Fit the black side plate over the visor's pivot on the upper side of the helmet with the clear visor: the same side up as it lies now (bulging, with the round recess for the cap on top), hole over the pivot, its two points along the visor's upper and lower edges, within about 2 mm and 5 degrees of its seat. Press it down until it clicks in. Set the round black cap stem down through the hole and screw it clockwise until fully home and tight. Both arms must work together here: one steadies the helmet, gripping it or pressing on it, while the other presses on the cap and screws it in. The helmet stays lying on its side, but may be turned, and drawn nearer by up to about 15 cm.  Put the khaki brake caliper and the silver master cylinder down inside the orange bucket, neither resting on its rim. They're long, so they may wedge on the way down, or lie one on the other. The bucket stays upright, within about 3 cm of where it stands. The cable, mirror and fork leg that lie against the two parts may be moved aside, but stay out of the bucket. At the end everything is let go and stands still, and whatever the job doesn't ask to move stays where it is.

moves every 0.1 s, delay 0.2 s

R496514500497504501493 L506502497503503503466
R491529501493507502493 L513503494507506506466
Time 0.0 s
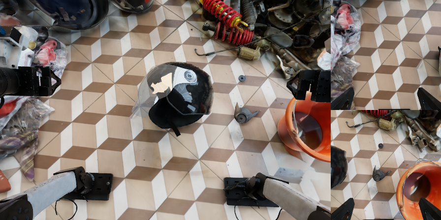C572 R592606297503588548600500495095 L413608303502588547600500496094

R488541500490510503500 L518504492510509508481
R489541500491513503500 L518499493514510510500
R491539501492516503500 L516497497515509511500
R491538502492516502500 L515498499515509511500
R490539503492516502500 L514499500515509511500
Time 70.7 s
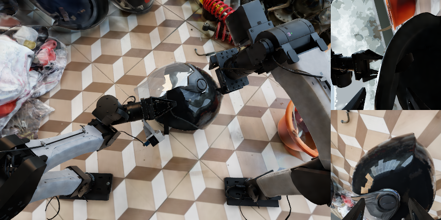C572 R538623311478594525537532413064 L505628294598497519497595530060

R516493511521477487500 L463498490
R516494513518478488500 L462496487
R516494514515480489500 L459495485
R516496515512481490500 L458496484499504500500
R511496510510486492500 L472501486497504501500
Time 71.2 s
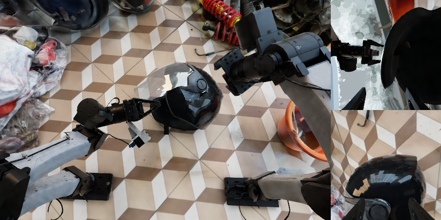C572 R546624315484592537563538432064 L488625293597494523497594535060

R510499510508485492500 L473504485495505502500
R511500512507485492500 L469504485494505502500
R515501515506483491500 L460502485494503502500
R512502513505486493500 L470502485494504501500
R513506517504482491500 L486506486493506501500
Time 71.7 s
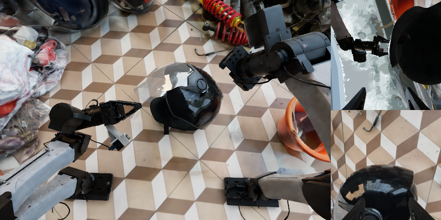C572 R552625318487591539575535444064 L473621290597494524496592538060

R515508521505479489500 L498510489492506501500
R519509526505475487500 L500509493494504501500
R520508529506473486500 L500508496494502500500
R520506530507471486500 L500508497494501500500
R520506530507471486500 L500508498495501500500
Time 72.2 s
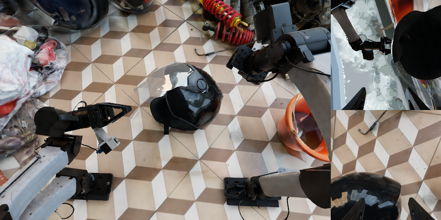C572 R559630324491593536588524460064 L471621288598495520498593537060

R520506530507470486500 L500506499496501500500
R520506530507470486500 L500504500
R521506530507470485500
R521506531507471485500
R521506531507471485500
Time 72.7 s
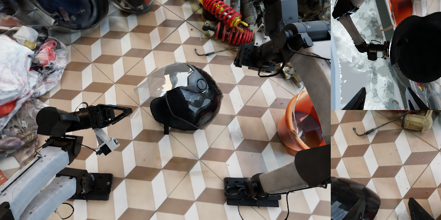C572 R569635333496593535599509489064 L471623287598496519498595532060

R522506532507471485500
R523507531507471484500
R523506532507471484500
R523506532507471484500
R522506533507471484500
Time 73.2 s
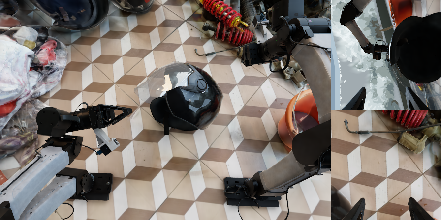C572 R579640342500593537598492520064 L471623287598496519498595532060

R522507532507471484500
R521508532507471484500
R519511532506471484500
R518513533505471485500
R515517533503471485500
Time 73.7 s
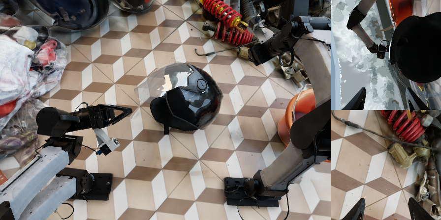C572 R589646351505592540584475548064 L471623287598496519498595532060

R513520532502471486500
R510521529501473487500
R507520526501475489500
R505516522501478491500
R503508517502484494500
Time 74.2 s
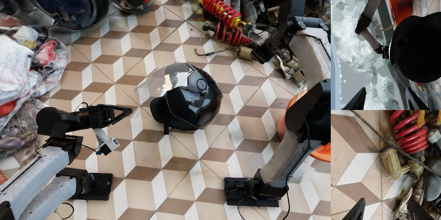C572 R594656361507592539560465572064 L471623287598496519498595532060

R502505515502487495500
R501504514502488496500
R501506513502489496500
R501509511501490497500
R501509510501491497500
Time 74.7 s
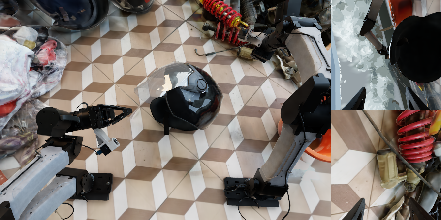C572 R596659365507592539546462580064 L471623287598496519498595532060

R501507511501492497500
R501506511501492498500
R501505510502493498500
R500504507501495499500
R499503504501496500500
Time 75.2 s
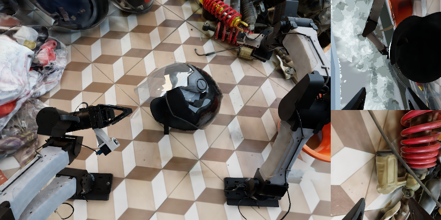C572 R597662368508592539538461584064 L471623287598496519498595532060

R498502505501497500500
R498502504
R498502504
R498502503
R498501503
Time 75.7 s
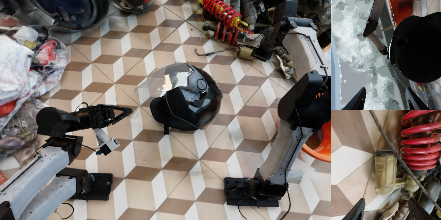C572 R597663368508592539536461585064 L471623287598496519498595532060

R498500503
R498499503
R498499503
R498499502
R498499501
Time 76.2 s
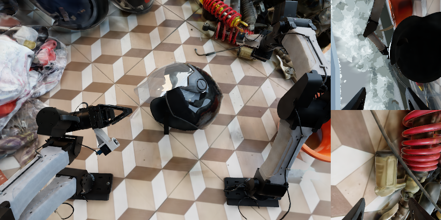C572 R597663368508592539535461585064 L471623287598496519498595532060

hold
hold
hold
hold
R500511504498500501500
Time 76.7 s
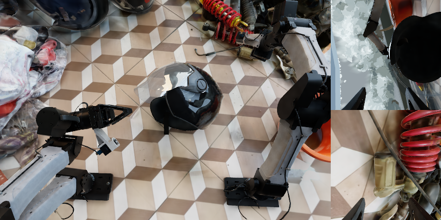C572 R597663369507591540535460585064 L471623287598496519498595532060

R500521508496500501500
R500530510494500501500
R499532505492501501500
R499525500492501501500
R499517498495501501500
R500512498497501500500
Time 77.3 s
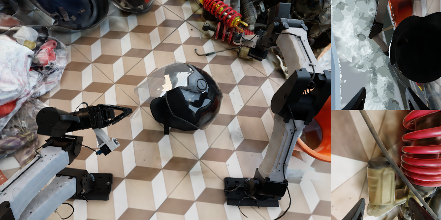C572 R597673374506593536535464586064 L471623287598496519498595532060

R500511498
R500511498
R500513499
R501512500
R501511501
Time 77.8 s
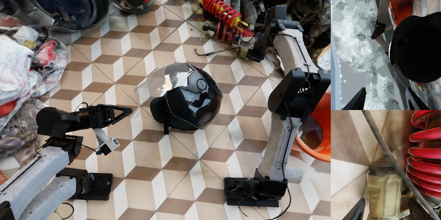C572 R597675374506594535536465587064 L471623287598496519498595532060

R501512502
R501510502
R501506501
R501503500
hold
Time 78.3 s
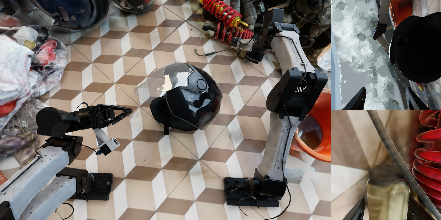C572 R597679375506594534536466587064 L471623287598496519498595532060

hold
hold
R501501499499501500460
R501501499499501500460
R500501499499501500460
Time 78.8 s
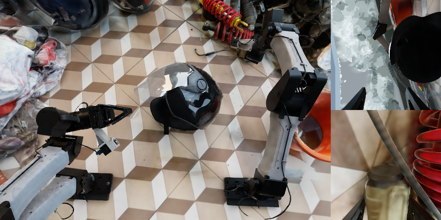C572 R597679375506594534536466587047 L471623287598496519498595532060

R499501500500500500460
R500501500500500500460
R500501500500500500460
R499491497
R498480494
R498471491
R497461488
R496450487
R495441484
R495432483
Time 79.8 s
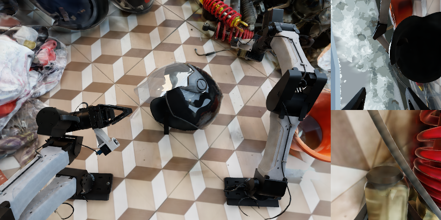C572 R597679374506594533536468587043 L471623287598496519498595532060

R495425485504501500490
R497427487505501499490
R498429489506502499490
R498423485507502498490
R500425487508503497490
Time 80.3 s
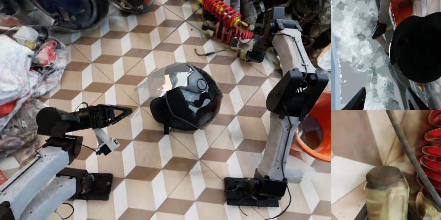C572 R595676370502596528535473590043 L471623287598496519498595532060

R502428490508503497490
R503425487509503496490
R502423481510503495490
R504426488513503495490
R506430496514503494490
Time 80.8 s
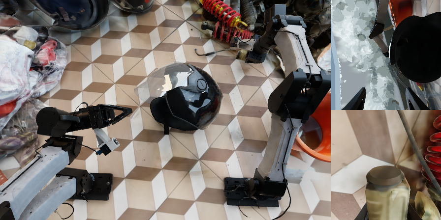C572 R591670363500598521535480591042 L471623287598496519498595532060

R504428498516502494490
R502427493517504496490
R500422485516508497490
R501424493517507497490
R501419498520512498490
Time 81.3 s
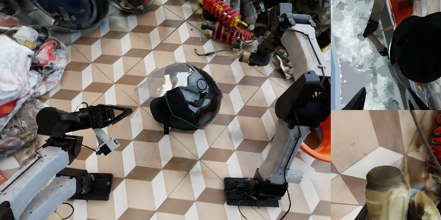C572 R591661354501598520540482590042 L471623287598496519498595532060

R500420498520517500490
R499419493519523502490
R501428496518518501490
R501425494518520501490
R503425492519521501490
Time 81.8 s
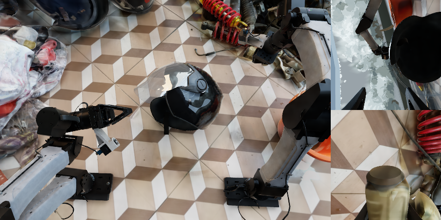C572 R589649351501597526556478580042 L471623287598496519498595532060

R503422488519525502490
R504428492518519500490
R509429487519520501490
R513432482519522501490
R521435474519524502490
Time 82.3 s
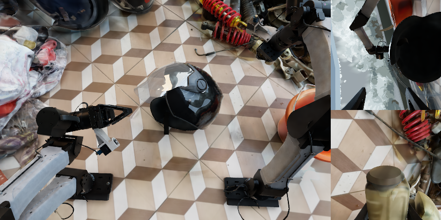C572 R589638346503595530576478562042 L471623287598496519498595532060

R528437468520525501490
R530442474520521500490
R533447476520521500490
R532451478521520499490
R527456481520517499490
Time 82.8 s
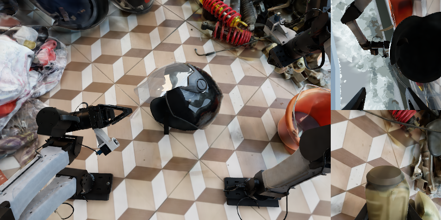C572 R596630334505594533590481540042 L471623287598496519498595532060

R528455478520518499490
R530452478521519499490
R527455480520517499490
R528457476519518499490
R529457475519518499490
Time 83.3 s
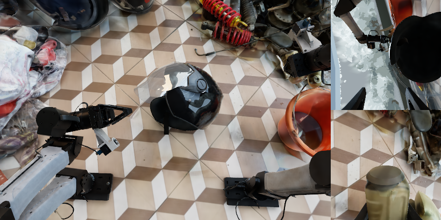C572 R606627322509593536597484517042 L471623287598496519498595532060

R525459478519516498490
R527458476519516498490
R527459475519517498490
R525460478518515497490
R526461476517516497490
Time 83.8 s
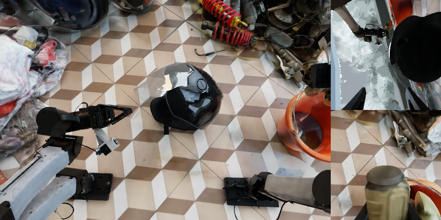C572 R617624309512591540599491490042 L471623287598496519498595532060

R525462476517515497490
R523464476516514497490
R515467484514509495490
R511468488513507494490
R509469491513506494490
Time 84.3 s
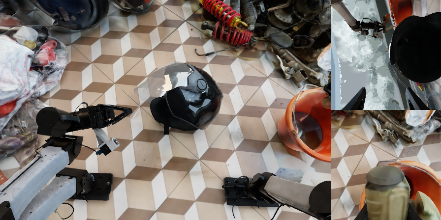C572 R626621298516590541595497469042 L471623287598496519498595532060

R510469491513506494490
R511468490513506493490
R510468492512505492490
R508469494512504491490
R507469495512503491490
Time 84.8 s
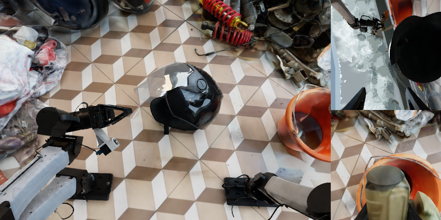C572 R629620294516589542592501462042 L471623287598496519498595532060

R507469495512503491490
R507469495512503491490
R506470497511502491490
R504470499511501490490
R502471501511500490490
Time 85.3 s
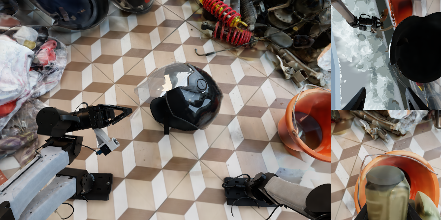C572 R631619291517589542590503457042 L471623287598496519498595532060

R502470502511499490490
R502470502511499490490
R503470502511499489490
R503472503510499490490
R504478504508499491490
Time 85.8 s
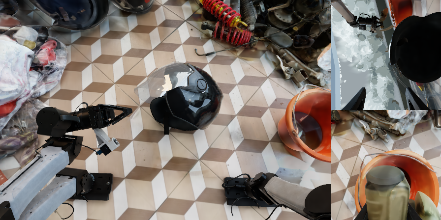C572 R630616290519587545590502457042 L471623287598496519498595532060

R505487505505499494490
R506494506503499496490
R505497505
R504498504
R502500502
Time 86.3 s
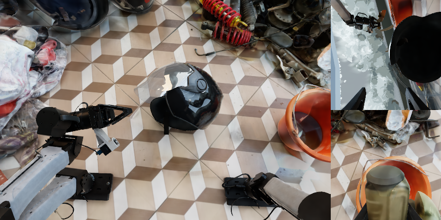C572 R631612291524583550591499458042 L471623287598496519498595532060

hold
hold
hold
R501516500
R501531500
R500542500
